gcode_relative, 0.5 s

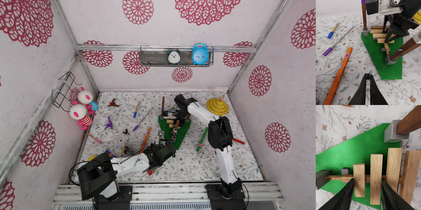R 417 -63 45, 1 27 -96, 99 -15 -3, 57. L 256 48 92, 79 -12 -61, -15 -99 -1, 10. Camera -93 83 909, 62 -3 -79, -2 -100 2

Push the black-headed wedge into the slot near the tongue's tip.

T1 G91 G1 X-11.2 Y1.1 Z-1.0 A0.2 B0.0 C-0.3 S16.4
T2 G91 G1 X0.0 Y0.0 Z0.0 A0.0 B0.0 C0.0 S0.0
